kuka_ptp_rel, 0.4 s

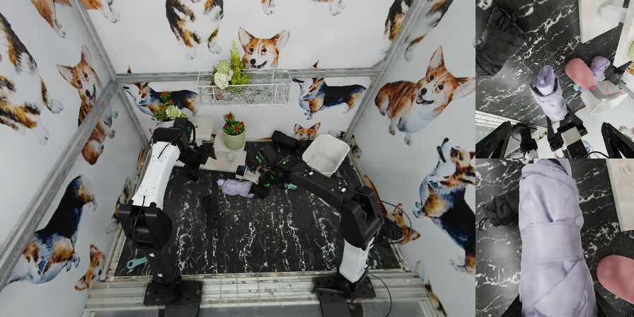R joints 37 108 91 -47 -17 -31, 335 9 153, 16 49 -86, 95 -31 1, 54. L joints -8 105 113 -83 26 -71, 368 175 259, 18 -46 -87, 82 -42 39, 91. Camera -127 66 901, 65 0 -76, -3 -100 -2

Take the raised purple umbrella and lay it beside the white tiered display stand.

R: PTP_REL {A1 1.50, A2 2.28, A3 3.93, A4 -1.48, A5 0.65, A6 0.89}
R: GRIP(13.5)
L: PTP_REL {A1 -3.84, A2 0.57, A3 -5.22, A4 3.91, A5 -4.12, A6 -12.45}
